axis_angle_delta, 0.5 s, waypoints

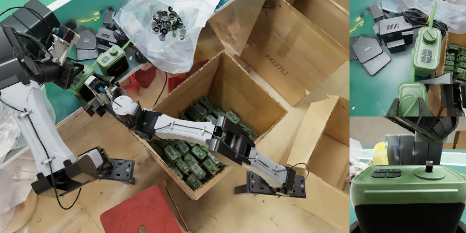R 225 352 793, 53 85 2, 85 -53 1, 89. L 244 358 888, 62 -29 -73, -46 -89 -3, 23. Camera -99 47 1487, 34 3 -94, 9 -100 0

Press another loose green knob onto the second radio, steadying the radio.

right position: 0.0 0.0 0.0; rotation: -0.54 0.39 0.75 0.2; gripper: 7.5
left position: -0.1 -0.1 -1.8; rotation: -0.56 0.83 -0.04 3.0; gripper: 0.0
